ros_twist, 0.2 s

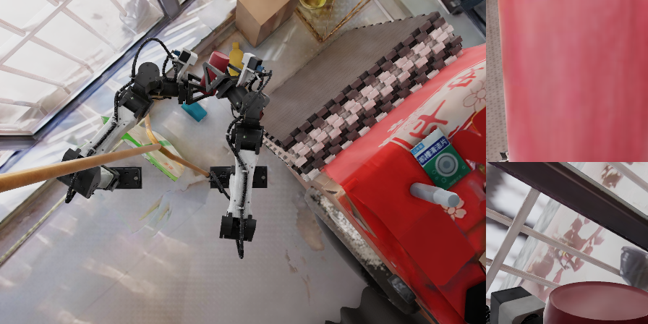R 350 -162 -265, 81 56 -19, 18 -53 -83, 94. L 291 -135 -319, -4 -99 -16, -50 -12 86, 46. Camera 158 -199 852, -7 -3 -100, 0 -100 3

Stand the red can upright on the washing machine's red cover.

right_twist: {linear: {x: 0.019, y: 0.023, z: -0.015}, angular: {x: -0.02, y: 0.01, z: -0.01}}
right_gripper: {position: 0.094}
left_twist: {linear: {x: 0.000, y: 0.000, z: 0.000}, angular: {x: 0.00, y: 0.00, z: 0.00}}
left_gripper: {position: 0.000}
